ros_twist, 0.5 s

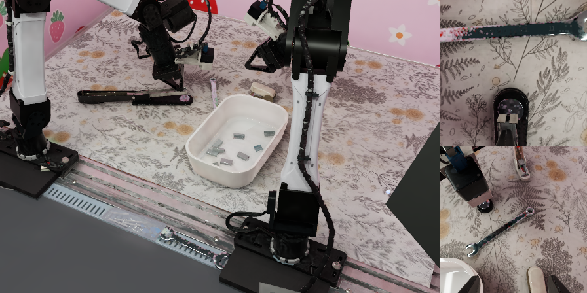R 388 -63 138, 3 77 -63, 100 -8 -5, 58. L 320 116 47, 18 -21 -96, -89 -45 -7, 0. Camera -535 -444 795, 65 34 -69, 45 -89 -2

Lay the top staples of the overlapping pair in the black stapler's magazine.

right_twist: {linear: {x: 0.000, y: 0.000, z: 0.000}, angular: {x: 0.00, y: 0.00, z: 0.00}}
right_gripper: {position: 0.058}
left_twist: {linear: {x: 0.003, y: -0.005, z: 0.015}, angular: {x: 0.00, y: 0.00, z: 0.00}}
left_gripper: {position: 0.000}
